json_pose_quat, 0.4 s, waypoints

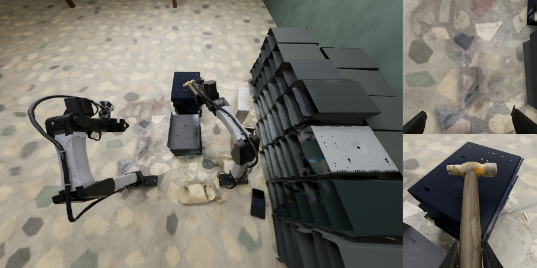R 499 -80 285, 73 42 -53, 49 -87 -1, 24. L 273 358 309, 46 1 -89, 0 -100 -1, 92. Camera -25 -86 853, 41 -1 -91, -2 -100 1
{"right": {"position": [0.499, -0.080, 0.285], "rotation": [0.125, -0.847, -0.222, -0.466], "gripper": 0.024}, "left": {"position": [0.273, 0.358, 0.309], "rotation": [0.007, -0.972, 0.003, -0.235], "gripper": 0.092}}

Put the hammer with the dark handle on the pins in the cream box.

{"right": {"position": [0.488, -0.091, 0.322], "rotation": [0.121, -0.832, -0.200, -0.502], "gripper": 0.000}}
